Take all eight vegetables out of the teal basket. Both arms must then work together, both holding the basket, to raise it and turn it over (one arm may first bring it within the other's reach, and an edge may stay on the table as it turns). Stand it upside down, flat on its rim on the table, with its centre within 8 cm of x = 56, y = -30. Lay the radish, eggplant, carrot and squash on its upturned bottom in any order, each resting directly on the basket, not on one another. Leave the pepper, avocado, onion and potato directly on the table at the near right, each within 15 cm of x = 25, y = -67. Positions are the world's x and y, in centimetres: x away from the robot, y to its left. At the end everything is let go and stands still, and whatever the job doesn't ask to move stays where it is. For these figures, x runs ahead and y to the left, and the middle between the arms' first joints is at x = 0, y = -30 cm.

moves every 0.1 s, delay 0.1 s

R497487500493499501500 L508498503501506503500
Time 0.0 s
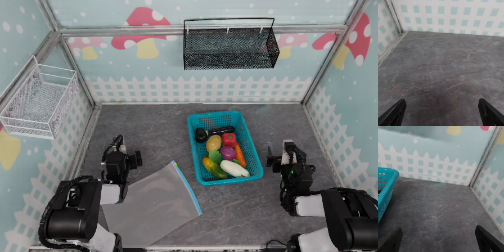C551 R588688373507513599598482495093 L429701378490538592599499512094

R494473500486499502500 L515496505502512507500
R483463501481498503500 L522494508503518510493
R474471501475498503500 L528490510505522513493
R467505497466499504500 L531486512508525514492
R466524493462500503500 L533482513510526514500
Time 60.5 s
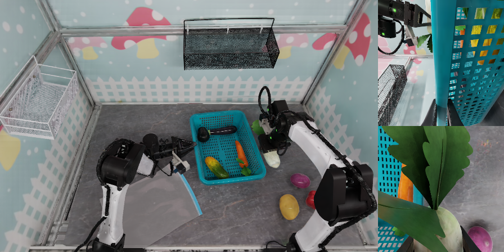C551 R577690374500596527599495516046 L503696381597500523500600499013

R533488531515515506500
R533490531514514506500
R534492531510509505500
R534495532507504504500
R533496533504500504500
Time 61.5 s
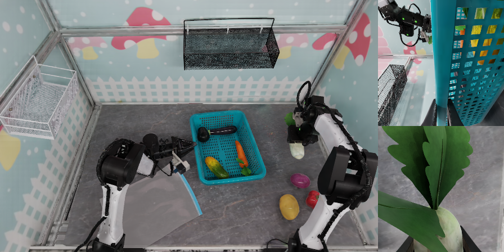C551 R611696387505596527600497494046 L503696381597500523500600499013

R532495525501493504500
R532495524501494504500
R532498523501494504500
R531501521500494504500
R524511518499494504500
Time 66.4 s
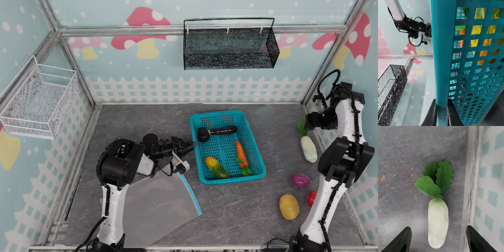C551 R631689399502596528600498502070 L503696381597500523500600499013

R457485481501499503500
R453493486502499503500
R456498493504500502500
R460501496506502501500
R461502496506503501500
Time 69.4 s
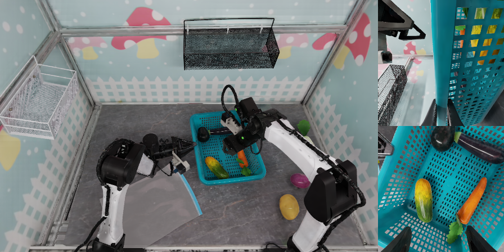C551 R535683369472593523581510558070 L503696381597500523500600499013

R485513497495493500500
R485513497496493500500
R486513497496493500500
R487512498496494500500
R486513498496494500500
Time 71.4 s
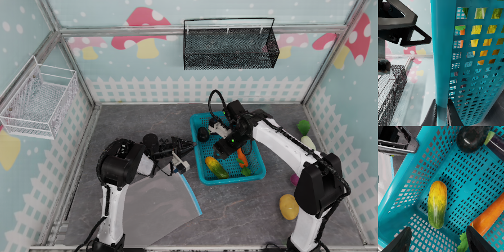C551 R527687367469594514573514567070 L503696381597500523500600499013

hold
R499511498500502500500
R497522497500504500500
R495535495500507500500
R495540495501509501500
R495539500503509501500
R496534505505509501500
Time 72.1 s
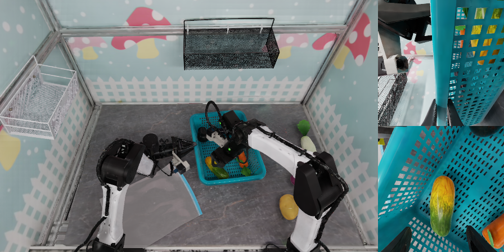C551 R526701362471595510575517564070 L503696381597500523500600499013

R496521509507508502500
R497520510506506501500
R499520508505505500500
R500522506504504500500
R502521504502504499500
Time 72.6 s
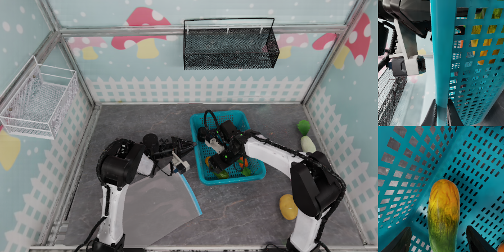C551 R524708363469594515577516562070 L503696381597500523500600499013

R502520504502504499500
R502517504502504499500
R502517503502503498500
R503518502501503498500
R504516502501503498500
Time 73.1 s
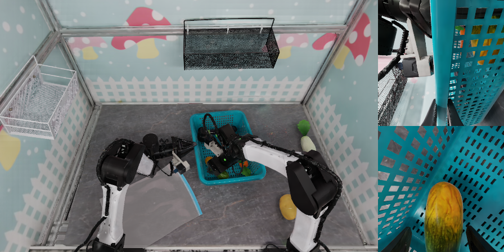C551 R523712363468593516577516562070 L503696381597500523500600499013

R504516501501504498500
R504516501501504498500
R504514501501503498500
R505513501500503498495
R505510501500503498495
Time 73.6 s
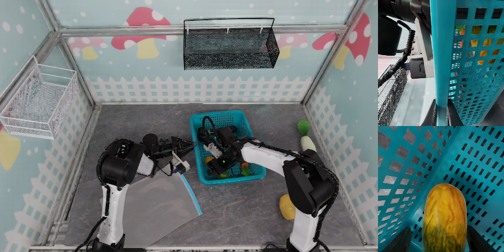C551 R522714363468593516577515562070 L503696381597500523500600499013

R505509501500503498490
R505508501501503498490
R505508501501503498490
R505508500500503498490
R504505501500502499490
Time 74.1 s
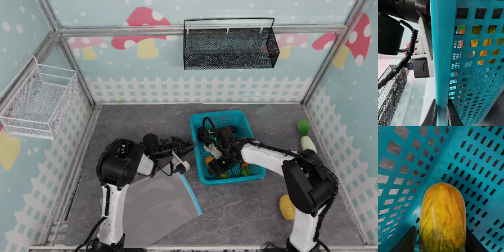C551 R523716363469594517578514561054 L503696381597500523500600499013

R502502501500502499490
R501501501500501500490
R501500501500501500490
R501500500500500500495
R501500500500500500495
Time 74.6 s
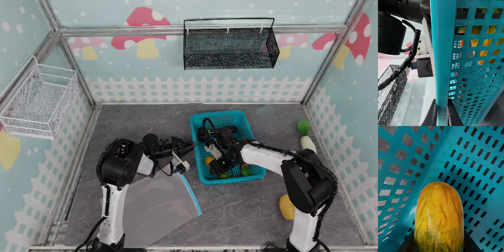C551 R523717363470594517579514560047 L503696381597500523500600499013

R501481500500500500495
R501462500500500500505
R500441500500503500500
R499423501501506500500
R508420501501509501500
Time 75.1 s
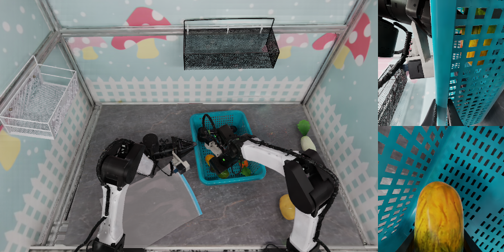C551 R523707365471594518580514558047 L503696381597500523500600499013

R518428498500511500500
R532451496498511499500
R542467498497510498500
R547478502498509499500
R546480504499507500500
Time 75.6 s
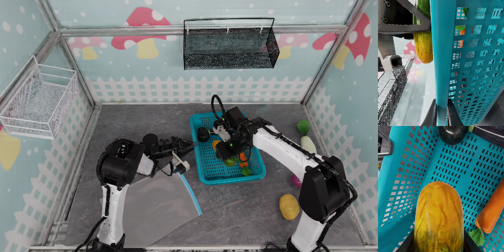C551 R533691367475595521588513546047 L503696381597500523500600499013

R542481505501505501500
R541482504501503501500
R539484503501502502500
R538485502501502502500
R537485502501502502500
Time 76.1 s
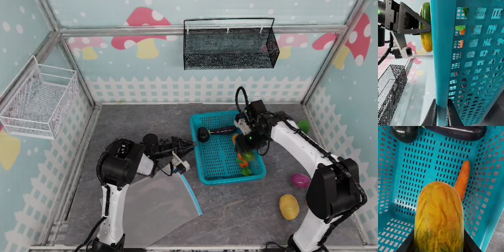C551 R552689373479595523593512534047 L503696381597500523500600499013

R537485501501501502500
R536485502501501503500
R536484503501501503500
R535483505502501503500
R534482507502501503500
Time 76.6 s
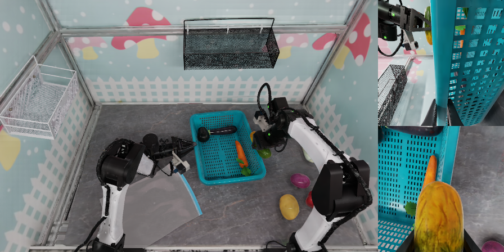C551 R569688375482595524596512525047 L503696381597500523500600499013

R534483509502501503500
R534487509501501503500
R533495508500502503500
R532499507500502503500
R527508506500503503500
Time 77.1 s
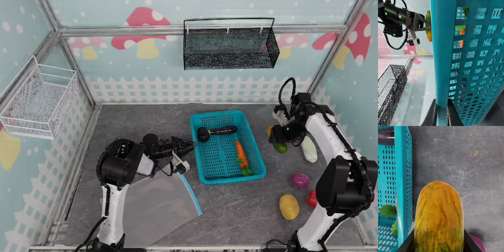C551 R586687380484595527598512516047 L503696381597500523500600499013

R524515507501504502500
R514524508502504502500
R507533506502504502500
R501538505502505502500
R499536507503506502500
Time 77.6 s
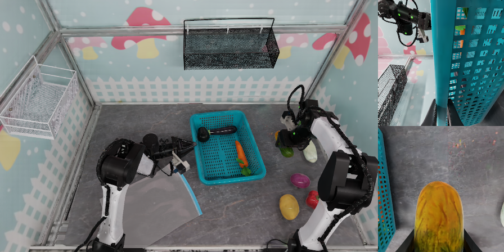C551 R593699379485596525599513509047 L503696381597500523500600499013

R500522509504505501500
R499518510505504501500
R500515510505504500500
R499517507503504500500
R500512506502503500500
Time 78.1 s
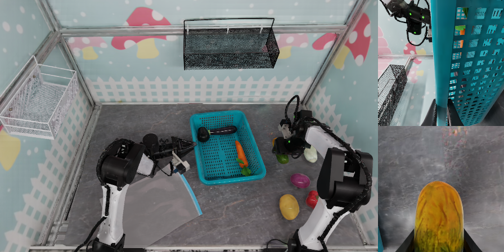C551 R593710380486595528599514503047 L503696381597500523500600499013

R499510506502502501500
R498508505
R497509503
R497509502501501501500
R497506502
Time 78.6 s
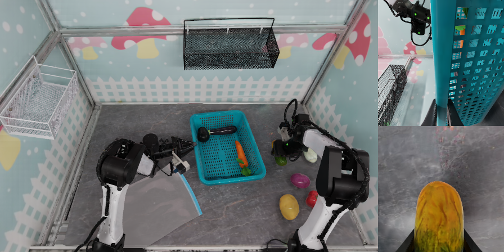C551 R594715381487595529599514500047 L503696381597500523500600499013

R497506503
R497506503
R496507502
R496504501501499500526
R497501501501499500526
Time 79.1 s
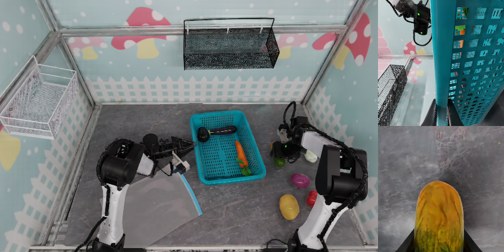C551 R593718381487595529599514500056 L503696381597500523500600499013

R497499501501499500517
R498498501
R497498501
R497498500
R498498500
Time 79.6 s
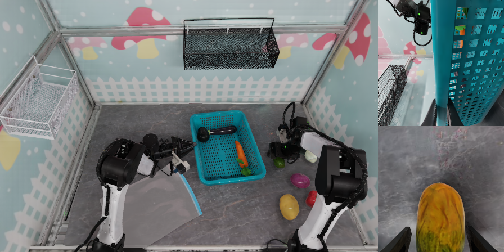C551 R593718381487595530599514500071 L503696381597500523500600499013

R499498500
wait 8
R502482500501498500500
R504466500502496500500
R505452502505488499500
R506443504509481498500
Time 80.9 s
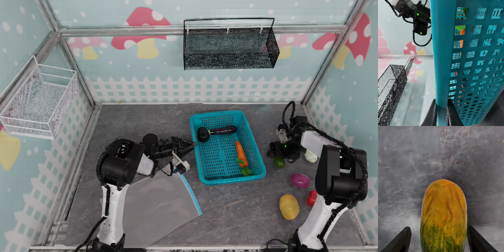C551 R593713381486595529599513503071 L503696381597500523500600499013

R506445501510476497500
R504450498509474497500
R499456497508472497500
R495457498509471497500
R489462500509471497500
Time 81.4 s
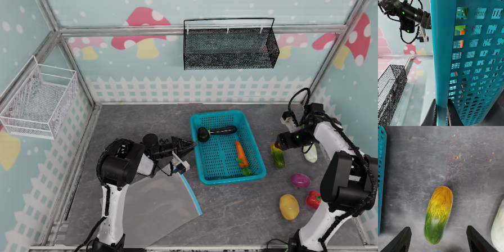C551 R596695383481592535595507532071 L503696381597500523500600499013

R484465501510471498500
R478470503510471498500
R472475505510471498500
R465481508511471498496
R458486511511471498500
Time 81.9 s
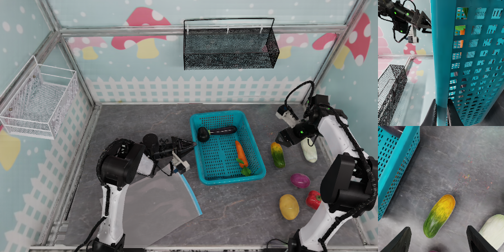C551 R590686385473589537579499561071 L503696381597500523500600499013

R456491512511472498495
R456493515511473498500
R457496518512473498500
R457499521512473498500
R457500521512474498495
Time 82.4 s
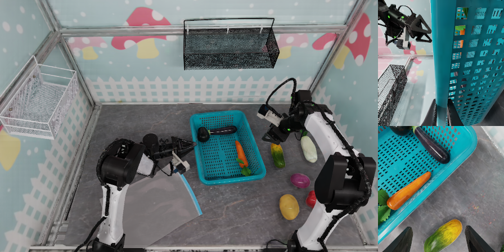C551 R573684389464586535555489583068 L503696381597500523500600499013

R456499521512474498495
R456498520512474499495
R456498520512473499500
R456499519511473499500
R457499518511474499500
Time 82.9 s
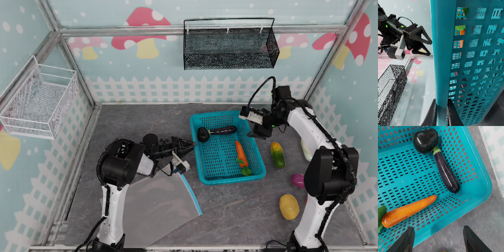C551 R556684395456583533525477594062 L503696381597500523500600499013

R469500512508481499500
R472501508506482500495
R475502507505484500495
R475501509505484500500
R477503505503487500500
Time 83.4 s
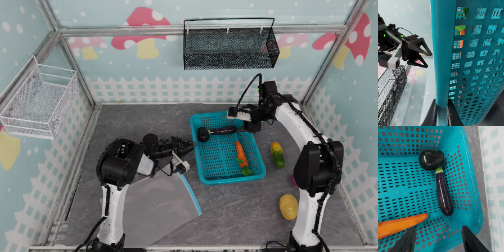C551 R545684400451581531504467594059 L503696381597500523500600499013

R481506503502488500500
R485508502502489500500
R487509503502490500500
R488508503501490501500
R488507504501490501500
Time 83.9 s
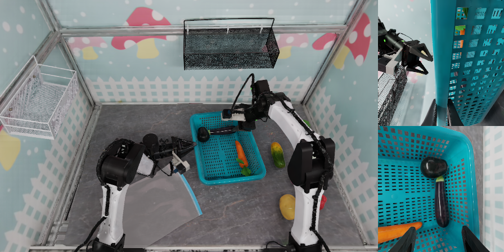C551 R541685402449582528492463593059 L503696381597500523500600499013

R488507504501491501500
R488508502501491501500
R489507500500493501500
R491505499500495502500
R494503499499496502500
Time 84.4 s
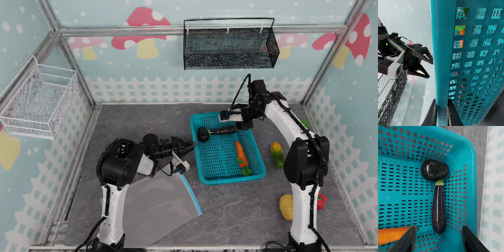C551 R538687403448581526485461591059 L503696381597500523500600499013

R495503499499497502500
R495503499499497502500
R495503500499498502500
R496503500
R497502500
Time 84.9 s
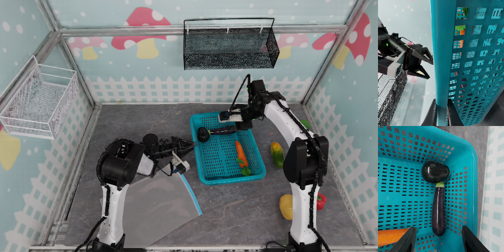C551 R538687403447581525484461591059 L503696381597500523500600499013

R498501500
hold
hold
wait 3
R500510506497501499500
R499521512494502499500
